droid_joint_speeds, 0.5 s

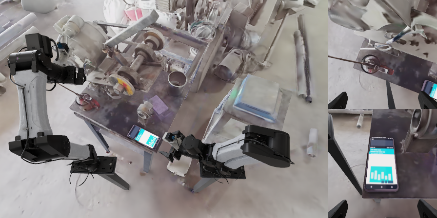R joints 74 72 1 43 7 2, 103 -36 57, 37 81 -46, 91 -40 3, 94. L joints 13 76 99 -83 7 12, 278 354 324, 50 1 -86, -1 -100 -2, 95. Camera -194 -44 892, 51 2 -86, 3 -100 -1

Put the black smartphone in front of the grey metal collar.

done
